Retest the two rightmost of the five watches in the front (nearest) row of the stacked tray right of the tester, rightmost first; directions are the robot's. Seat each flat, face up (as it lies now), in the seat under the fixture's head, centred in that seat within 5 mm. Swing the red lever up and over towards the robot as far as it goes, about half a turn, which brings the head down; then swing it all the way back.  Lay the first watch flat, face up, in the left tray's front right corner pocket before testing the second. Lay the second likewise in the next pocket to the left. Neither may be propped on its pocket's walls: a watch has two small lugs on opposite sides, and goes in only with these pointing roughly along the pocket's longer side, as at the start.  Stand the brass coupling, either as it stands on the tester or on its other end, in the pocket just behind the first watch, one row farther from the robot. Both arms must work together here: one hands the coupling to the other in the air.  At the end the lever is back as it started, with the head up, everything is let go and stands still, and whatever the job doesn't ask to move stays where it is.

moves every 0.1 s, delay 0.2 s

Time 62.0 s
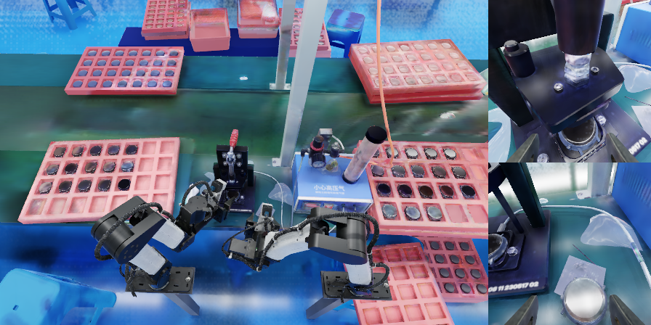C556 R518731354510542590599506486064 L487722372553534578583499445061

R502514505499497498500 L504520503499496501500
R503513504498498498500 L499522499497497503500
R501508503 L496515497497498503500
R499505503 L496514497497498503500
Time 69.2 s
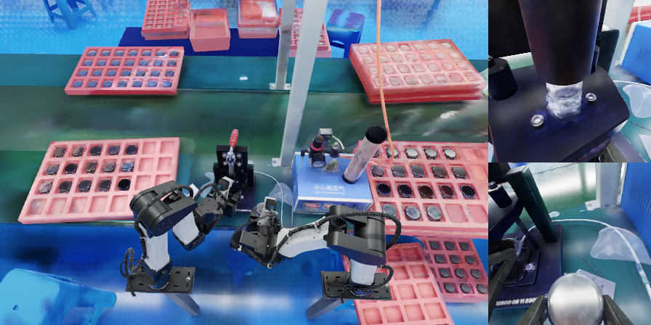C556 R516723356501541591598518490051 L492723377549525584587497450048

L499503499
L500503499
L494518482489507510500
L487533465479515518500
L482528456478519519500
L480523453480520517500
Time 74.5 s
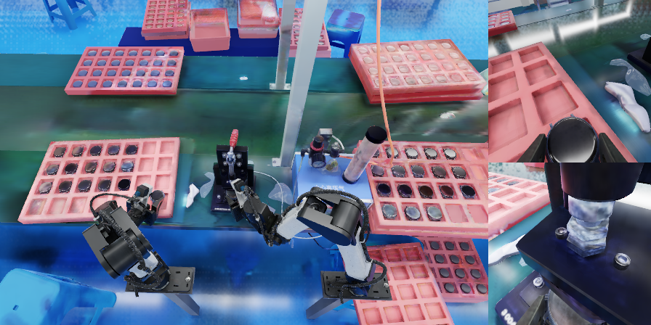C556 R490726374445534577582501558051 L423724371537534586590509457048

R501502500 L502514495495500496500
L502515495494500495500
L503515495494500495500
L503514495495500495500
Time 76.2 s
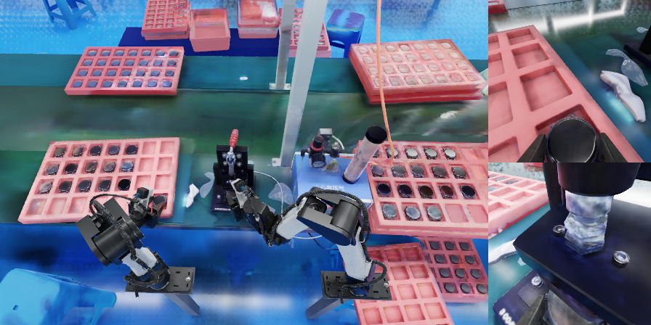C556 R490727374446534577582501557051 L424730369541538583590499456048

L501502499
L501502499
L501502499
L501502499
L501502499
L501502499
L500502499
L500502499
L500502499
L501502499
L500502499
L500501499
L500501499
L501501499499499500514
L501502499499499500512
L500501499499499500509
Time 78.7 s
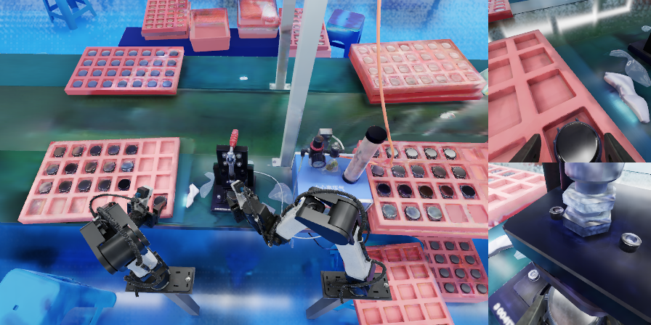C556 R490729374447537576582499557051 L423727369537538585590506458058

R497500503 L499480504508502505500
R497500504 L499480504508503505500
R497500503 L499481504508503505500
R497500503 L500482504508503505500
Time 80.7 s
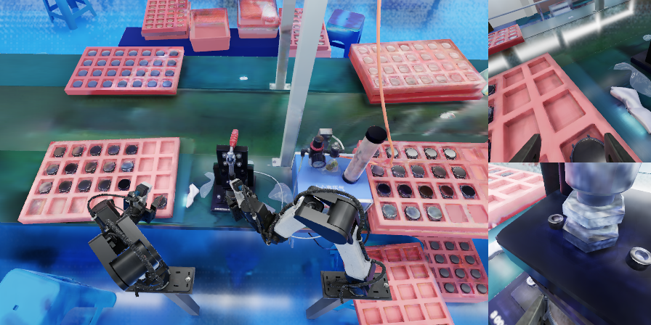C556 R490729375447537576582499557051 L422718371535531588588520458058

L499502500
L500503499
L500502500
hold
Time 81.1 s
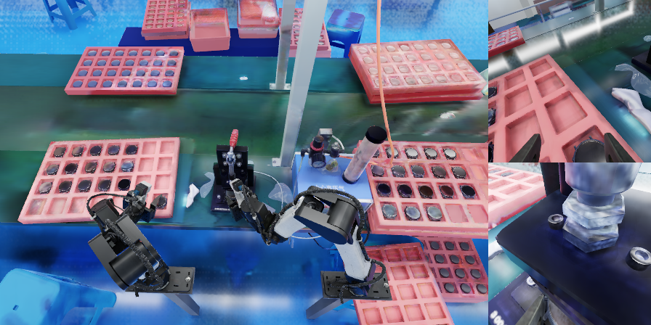C556 R489729375447537576582499557051 L422718371536530588588520458058

hold
hold
hold
R500499500500500500515
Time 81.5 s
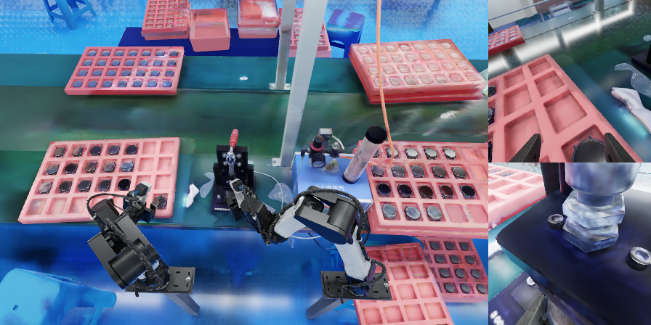C556 R489729375447537576582499557051 L422718371536531588588520457058

R500499500501500500515
R500500500500500500510
hold
hold
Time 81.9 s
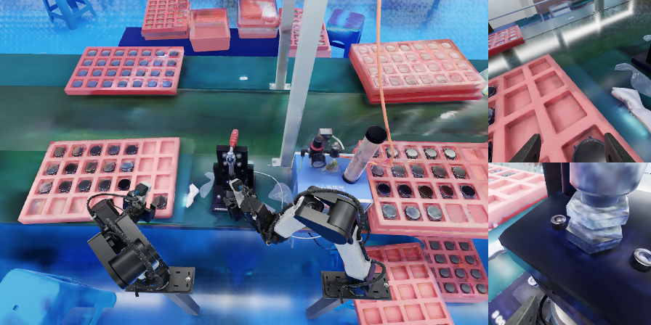C556 R489729375447537576582500557065 L422718371536531588588520457058

hold
R499493501501500501500 L513501497487500487500
R499486501502500503500 L526502495474500474500
R502485500502501502500 L537487500468503469500
R505484499501502501500 L542477502465505467500
R515479487500503500500 L545469505464506466500
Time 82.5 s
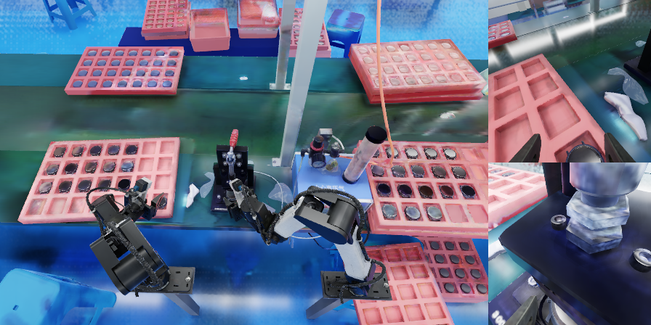C556 R489729375447537576582500557065 L425715373542534584588509453058

R524475476500503498500 L547464506463507466500
R532469466500503499500 L548462507461508465500
R531467461501503501500 L548462508460508465500
R526469463502502503500 L548460508460509465500
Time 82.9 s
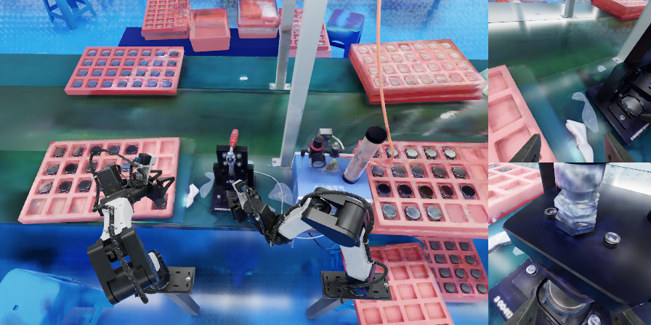C556 R494727371449540576582498557065 L439699379561540568579476444058

R522474468502501503500 L550456508462510464500
R516482481502502503500 L548462511460508466495
R512487491501503502500 L546469511457506468495
R509491497501503502500 L544476511453504473495
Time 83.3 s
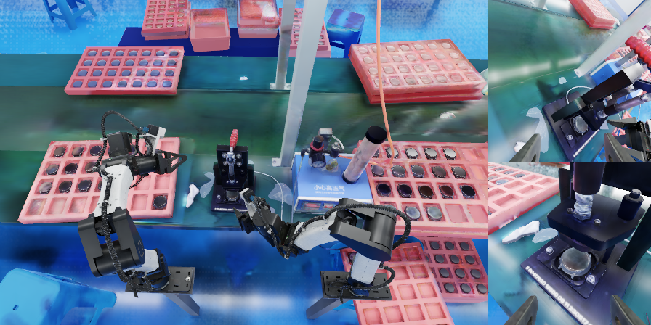C556 R499720359446539575581498559065 L452684387579539547561440448058

R508492498501503502500 L543479510451502477500
R507490498501503503500 L542483510452502480500
R507490498501503503500 L542486510452502482500
R505490498501502503500 L538491510456502484500
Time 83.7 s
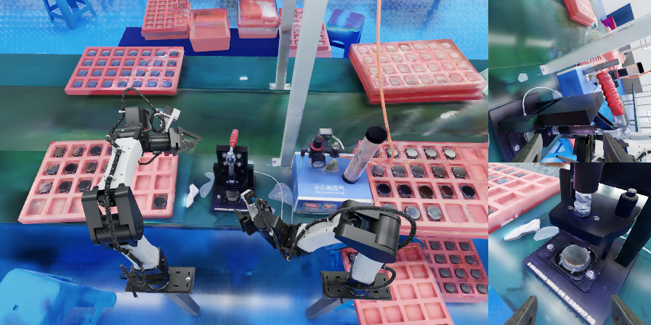C556 R500719358447539575581498559065 L466674394589535529542414472055

R502493499 L535494510459502486500
R501498499 L528497507468502490500
L523497506475502492500
L515499501482501494500
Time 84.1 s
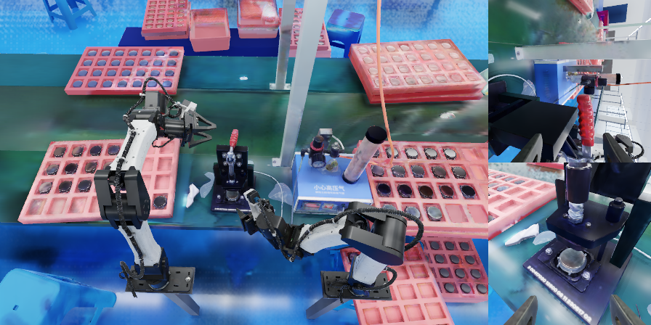C556 R501717358447537577582499557065 L478671400594531515531405502055

L508500497487501496500
L505501495490501497500
L503501495492501497500
L503502495492501497500
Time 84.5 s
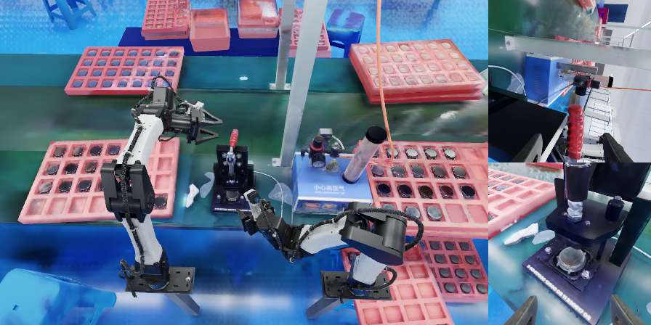C556 R502717358448537577582499557065 L482670402595530510528405513055

L503503495492501498500
L503503496493501498500
L503502497495500499500
L502500498
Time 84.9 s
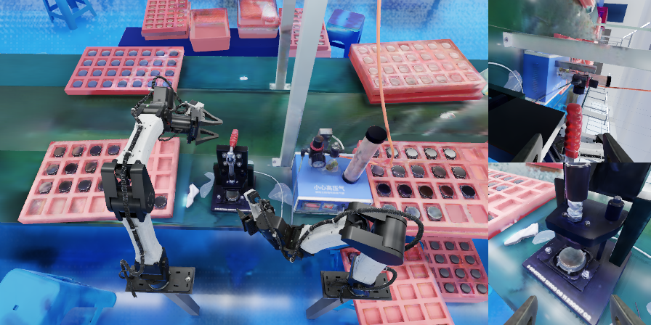C556 R502717358448537577582499557065 L482670402595529509527405516055

hold
hold
hold
R528500496495504491495 L510504497499503503500
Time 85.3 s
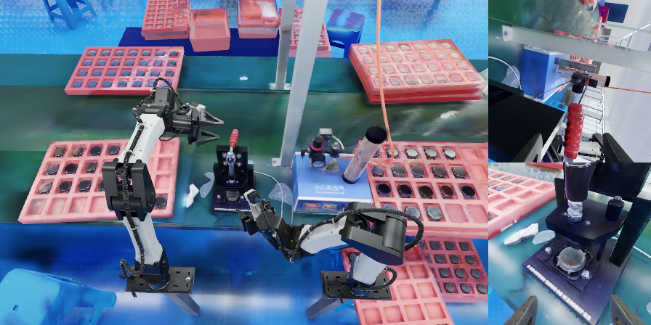C556 R502717358448537577582499557065 L483670401596528508526406520055

R556500492490508483495 L521509495496505507500
R572486491489510482493 L530510495496508509500
R575479492490511484493 L533513497496508511500
R573479497491512487493 L527509501504508509500
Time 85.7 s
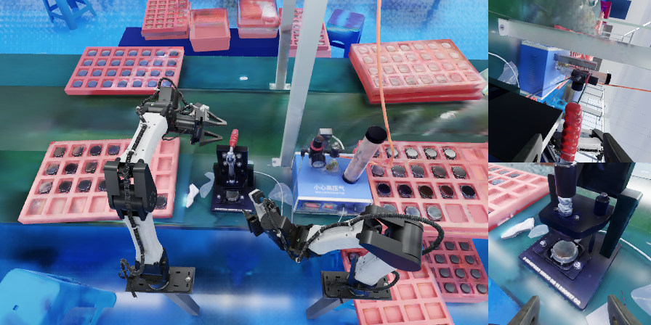C556 R509713355451542576583498555060 L487670399596529503528406521055

R569479500492512488493 L522503504511508507500
R564477508496518496493 L513491505521507504500
R558471516502524504493 L507483505527506502500
R553478519505526507493 L507474498537508498500
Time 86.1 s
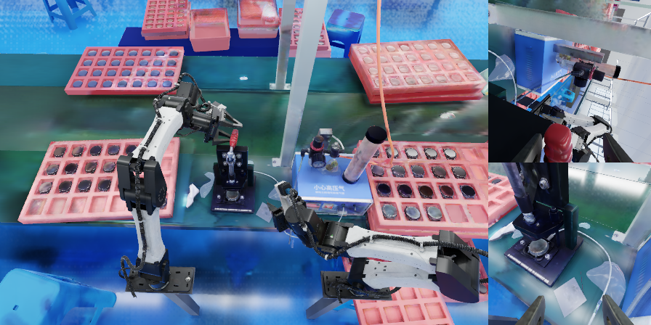C556 R528700354459546579588499547050 L498670398594534494534408517055

R549486519506526508493 L508464492547510496500
R550497519506526507493 L507458482554512495500
R551505519506527507500 L507451474560514494500
R550503521507527509500 L505450466562515495500
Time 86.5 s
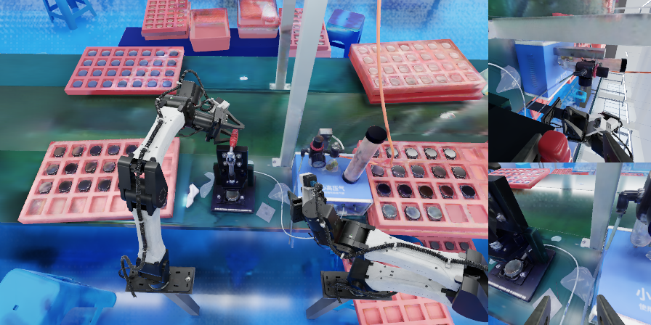C556 R542692359474539588596505526040 L499669397593535495535407496055

R548498521509527511500 L504454460561516496500
R546490523512526514500 L504462456559516497500
R544485524514526516500 L503469456558516498500
R540485528516524511500 L503478456557515499500
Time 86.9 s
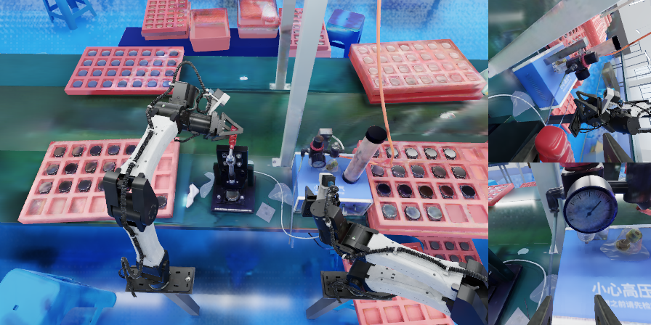C556 R557696364495533594599510501038 L498661390594534502530419449055

R535487532517523506500 L503484457556515499500
R526498532512519500500 L502491459556515500500
R520506530508515495500 L502496462556514501500
R514508523505511494500 L501503465556513502500
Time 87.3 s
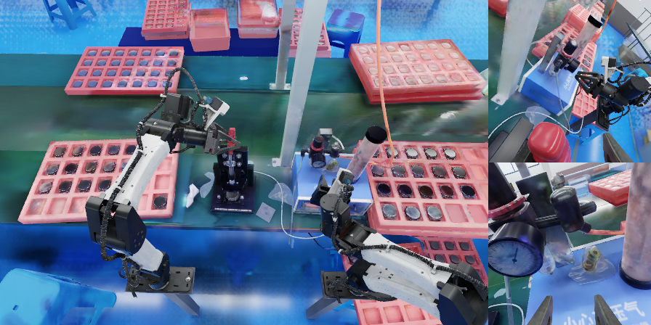C556 R569694372516521596595521479038 L497658377595532505521452415055

R513509519503509493500 L501508467556512503500
R509504512502507495500 L501514472555512504500
R508500507501505496500 L500518478555511504500
R506495503502503498500 L500522485556510505500
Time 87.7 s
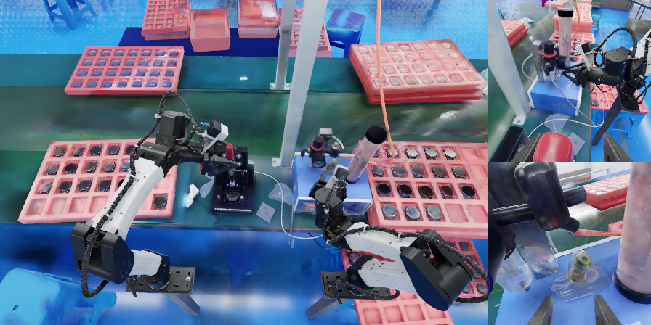C556 R573700379528519594594515469038 L497661366595529507508496400055

R506497503501503498500 L499525490557508505500
R506498503500503498500 L499527496556507505500
R506500502499503497500 L498529500554506505500
R504500502499502497500 L499528506549505505500
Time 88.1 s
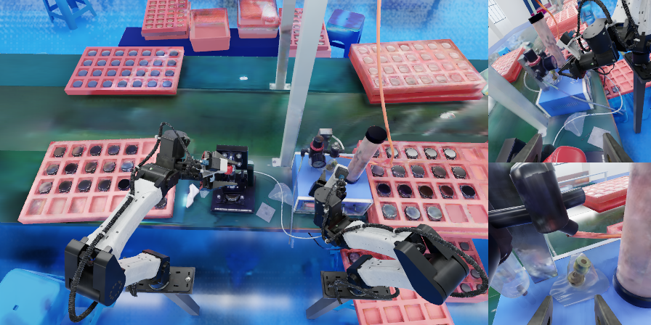C556 R573700380529517594594516468038 L496670358596528507495540409055

R502500502 L499527509544503506500
L499525511536501505500
L498525511529500505500
R499498501 L498525511522499505500
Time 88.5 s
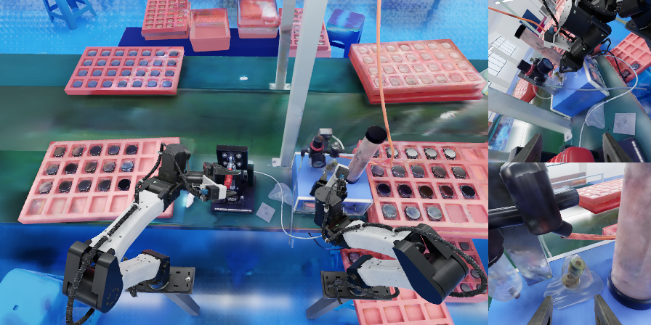C556 R575700380531517593593513466038 L496679357596526509487572432055

R499498501 L498526511516498505500
R499498501 L498528510510497505500
R499498501 L497528508505496505500
R499498501 L497524507502496505500
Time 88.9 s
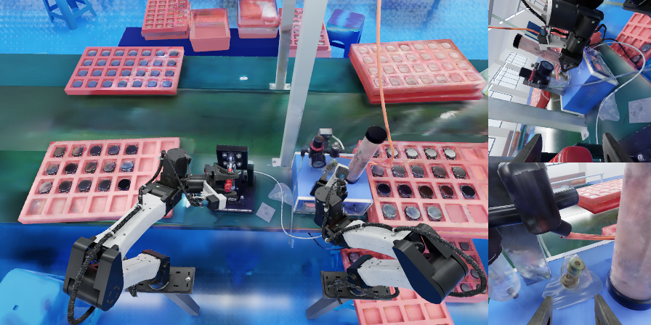C556 R575700380532518593593512466038 L497683358596524511484585450055

L496521506500495505500
L496520506499495505500
L496520506498495504500
L496520505498495504500
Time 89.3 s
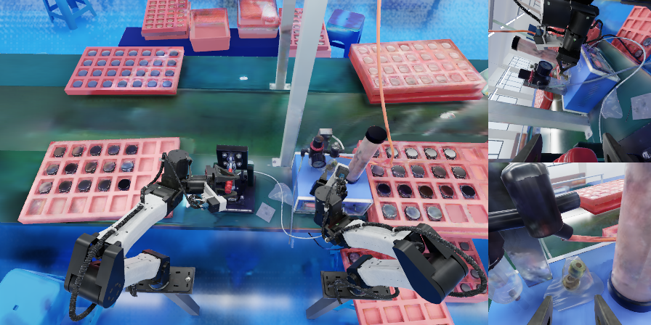C556 R575700380532517593593513466038 L497684359597524511484587454055

L496520505497495504500
L496518505496495505500
L496518505495495505500
L496518504495495504500
